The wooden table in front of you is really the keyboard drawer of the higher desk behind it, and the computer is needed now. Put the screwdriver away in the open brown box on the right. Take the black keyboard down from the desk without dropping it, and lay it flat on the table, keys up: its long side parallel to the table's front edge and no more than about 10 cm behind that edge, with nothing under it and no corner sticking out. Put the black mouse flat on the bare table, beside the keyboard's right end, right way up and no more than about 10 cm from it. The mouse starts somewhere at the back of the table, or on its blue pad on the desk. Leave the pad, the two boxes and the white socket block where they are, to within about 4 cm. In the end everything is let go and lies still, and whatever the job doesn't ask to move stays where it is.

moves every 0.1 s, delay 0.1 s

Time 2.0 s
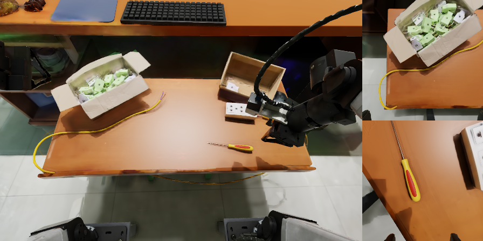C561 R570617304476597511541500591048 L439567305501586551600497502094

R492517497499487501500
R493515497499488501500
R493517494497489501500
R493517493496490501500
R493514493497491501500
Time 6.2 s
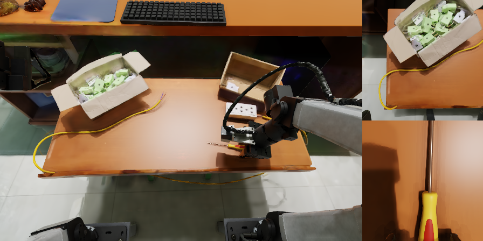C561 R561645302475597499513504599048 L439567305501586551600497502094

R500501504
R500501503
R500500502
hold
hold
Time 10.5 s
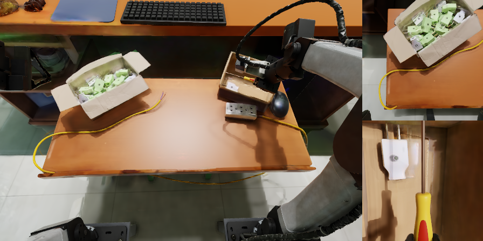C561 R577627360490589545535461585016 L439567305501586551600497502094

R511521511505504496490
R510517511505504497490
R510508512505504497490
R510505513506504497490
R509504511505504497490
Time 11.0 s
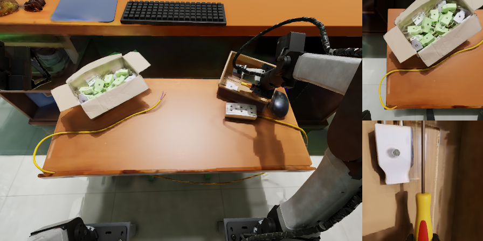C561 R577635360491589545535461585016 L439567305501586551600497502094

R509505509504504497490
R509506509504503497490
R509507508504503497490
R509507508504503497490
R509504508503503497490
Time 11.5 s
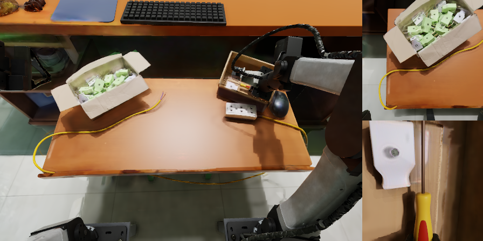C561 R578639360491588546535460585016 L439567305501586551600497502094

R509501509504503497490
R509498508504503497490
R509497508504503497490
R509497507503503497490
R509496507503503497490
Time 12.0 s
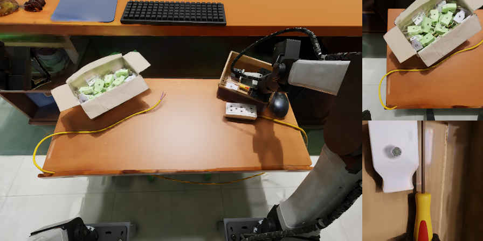C561 R578640361491588546535459584016 L439567305501586551600497502094

R508497506503503497490
R506497505502503498490
R503498504
R501499502
hold
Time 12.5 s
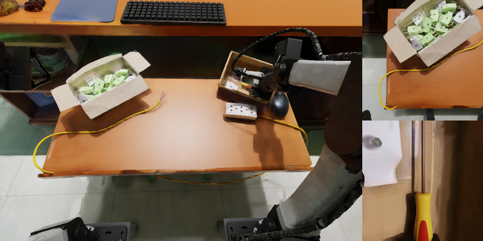C561 R580639362494587548536457582016 L439567305501586551600497502094

hold
hold
hold
hold
hold
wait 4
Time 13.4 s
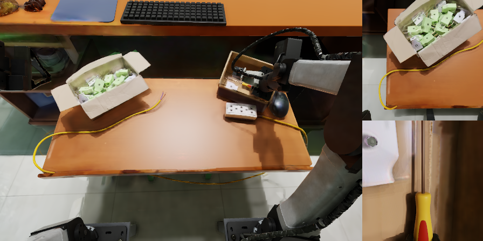C561 R580639362495587549537456582016 L439567305501586551600497502094

hold
hold
R500501499500499500516
R500501499500499500516
R500500499500499500514
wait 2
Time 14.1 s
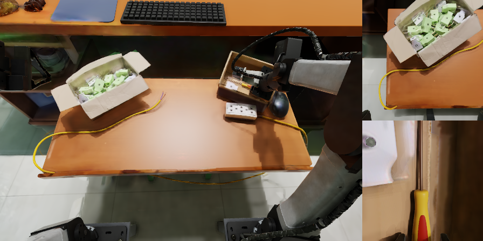C561 R580639363495587549537456582031 L439567305501586551600497502094

hold
hold
hold
hold
hold
R499488499 L501503509503506504493
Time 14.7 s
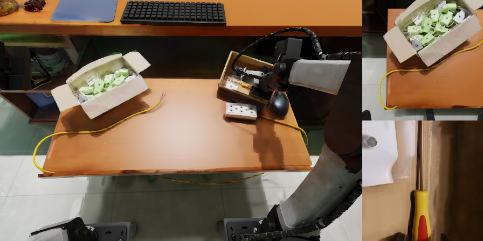C561 R580639363495587549536456582031 L439567305501586551600497502094

R499476499 L503505517506512508493
R500463500 L503507525510516512489
R500452501 L504504530513519515493
R498445501 L503500533515520516489
R497446499 L502497534517521517493
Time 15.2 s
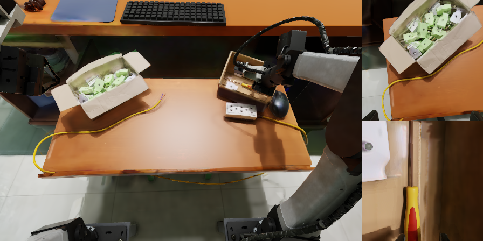C561 R580630364495587548536457582031 L441573311502584555599507485077

R493452498501499500500 L501497535517521517489
R489458498501498500500 L502497535517521517493
R487465498504495499496 L504495536517522516489
R485469499508491499500 L505494536518522516493
R482470502511488498494 L507495536517523516489
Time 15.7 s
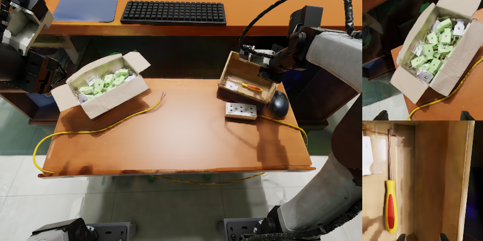C561 R579618365494586551534454582027 L441576321502576565589528465060

R481471504513487498500 L508496536517523516493
R479473507514486497494 L508497537517524515489
R477474508514486497500 L508498537516524515493
R476474509515486497494 L509500537516524515489
R476473510516486497500 L510499536516524515493
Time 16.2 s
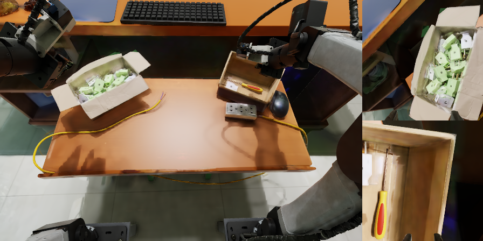C561 R574612367488580559522444580019 L442579331507568573573546450045

R477472510516486497494 L509498535517524515489
R477471511517486497500 L509498534517524515493
R476470511517486498494 L508498533517524515490
R476470510517486498500 L507498532516523515493
R477470510517486498500 L508501538516523515490
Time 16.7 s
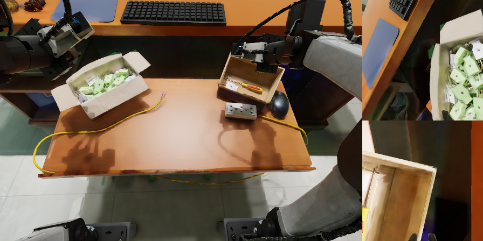C561 R567607371480571567508433573010 L445582342517559579548565441029

R478471509517486497500 L510503543516523514494
R482475506514489498500 L508501536513518511500
R483476506513490498500 L508496538514517510494
R483476506513489498500 L509488541516518511494
R485477505512491498500 L509484540516516510500
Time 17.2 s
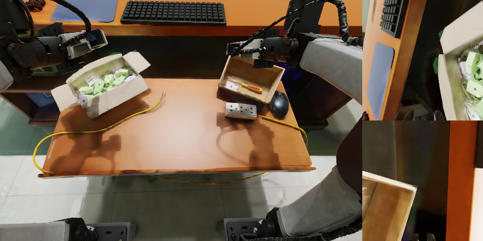C561 R562602374472562573497424564009 L446589355526556579525575438018

R484478508513490498490 L510491541515517510494
R483478510513489498490 L511496541515518510494
R484481510512490499500 L511495537513516509500
R485482517511490499500 L512496537513517509500
R486483522511490499500 L513495535513517509500
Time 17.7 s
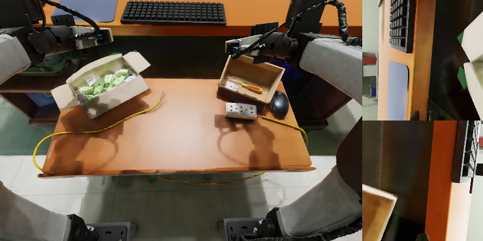C561 R558597377465554576489417555000 L447592369533551579506583444011

R487485525511491498500 L512494535513517509500
R489488518509493499500 L510495525510513507500
R491489515508494499500 L510496520508511505490
R493489515507494499500 L509495517508510504490
R494489516507495499500 L509495519508510504500
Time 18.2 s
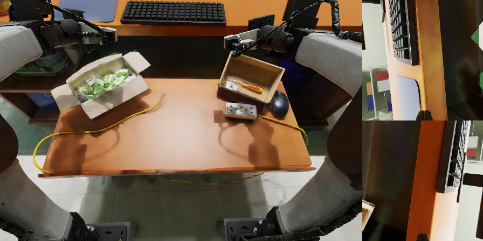C561 R555595384459548577484413546000 L449593380540547579490587453000

R495490514506495499500 L508498517506509504500
R496492511505496500500 L508499515505508503500
R497492510505497500500 L508499512505508502500
R497493510505497500500 L508499510504508502500
R497493510505497500500 L508500511504507502500
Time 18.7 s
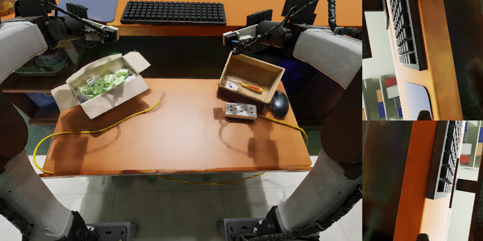C561 R554594387455546577481411542000 L449594385542545578483589457000

R497493510505497500500 L507500510503507501500
R497493508504498500500 L507500507502506500500
R498493506504499500500 L507500504501505500500
R499493505503500500500 L506500502501504499500
R499493505503500500500 L506500502500503499500
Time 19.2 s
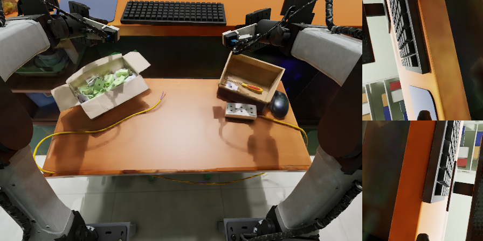C561 R553593389453545576480411540000 L450594387544544578480590460000

R499494505 L505500502500503499500
R499494504 L505500502500503499500
R499495504 L505500502500503499500
R499497502 L503501501
R500498502 L502501500
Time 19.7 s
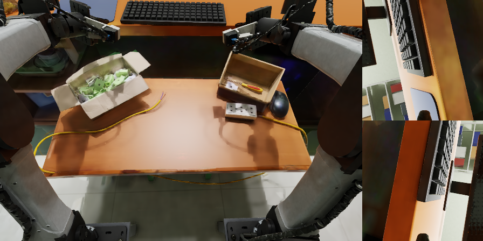C561 R553592390453543577480410538000 L451594388546544577479590461000

hold
hold
hold
hold
R499504512 L500503512
R499508524 L500506525
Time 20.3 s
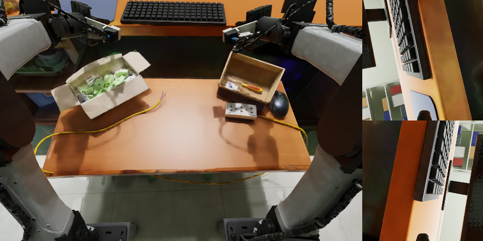C561 R553591391453542578480409537000 L451594388547544576479590461000

R499512533 L501510534
R500516533 L501516535
R495518526497501500500 L505518527
R490517519496501500500 L508517521498498499500
R481514510496501500500 L515513512498497499500
